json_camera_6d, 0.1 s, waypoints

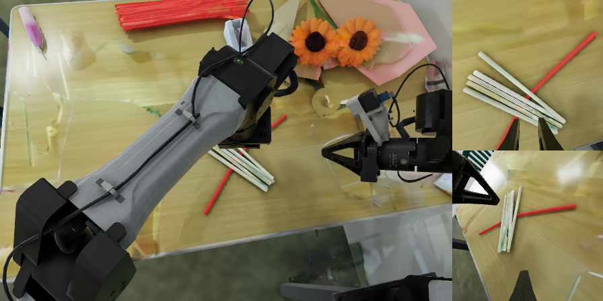R 194 4 602, -86 -2 52, 48 -40 78, 0. L 27 -23 602, 6 23 97, 100 0 -6, 21. Camera 621, 9 -36 -93
{"right": {"position": [0.194, 0.004, 0.602], "rotation": [-0.187, -0.917, -0.351, 0.481, -0.397, 0.781], "gripper": 0.000}, "left": {"position": [0.027, -0.023, 0.602], "rotation": [0.017, -0.972, 0.233, 0.998, 0.003, -0.059], "gripper": 0.021}}

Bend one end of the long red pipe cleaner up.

{"right": {"position": [0.194, 0.004, 0.602], "rotation": [-0.183, -0.916, -0.356, 0.480, -0.399, 0.781], "gripper": 0.000}, "left": {"position": [0.040, -0.026, 0.602], "rotation": [0.376, -0.905, 0.198, 0.925, 0.353, -0.140], "gripper": 0.022}}
